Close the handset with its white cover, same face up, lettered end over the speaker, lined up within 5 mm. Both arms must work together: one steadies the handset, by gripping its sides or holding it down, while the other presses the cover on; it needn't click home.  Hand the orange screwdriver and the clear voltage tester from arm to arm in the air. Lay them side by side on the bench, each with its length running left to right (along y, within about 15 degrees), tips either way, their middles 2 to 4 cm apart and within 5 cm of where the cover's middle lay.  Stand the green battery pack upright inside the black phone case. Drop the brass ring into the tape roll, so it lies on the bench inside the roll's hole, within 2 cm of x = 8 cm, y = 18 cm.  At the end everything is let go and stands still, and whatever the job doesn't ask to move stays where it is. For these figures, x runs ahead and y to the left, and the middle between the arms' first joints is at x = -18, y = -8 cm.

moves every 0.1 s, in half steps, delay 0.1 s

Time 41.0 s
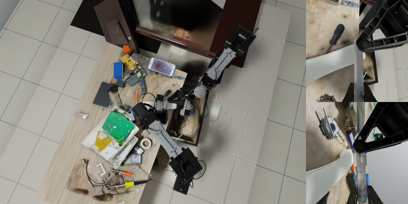C577 R515756308407531479467406506033 L516760298549575544586465464015

R501506502
R501504502
R501506502
R522498507 L490500476
R540492513 L480500449
R516490521502494487500 L472514420508504511490
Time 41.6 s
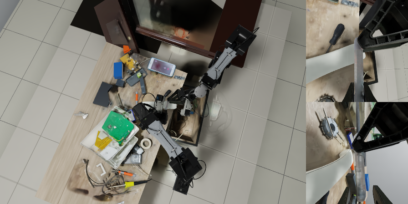C577 R519756308408533477465406503033 L514761294549575544587463466015

R475494526501492477500 L466524400516506526490
R426500523500484466500 L466534396525510543490
R391490507494478463500 L463542398529514555490
R377488494491470462496 L470552407525514552490
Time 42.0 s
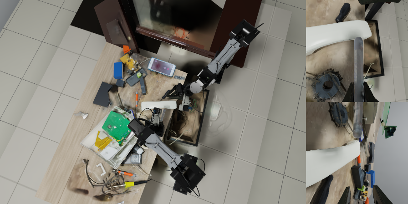C577 R506757317417552478447415500033 L508768277535578552592483464015

R380504486496462457500 L478558419520516548490
R386514485497458456500 L489560449512514532490
R386510485497458459500 L499562469506512520490
R392504487495462464500 L502552487503508510490
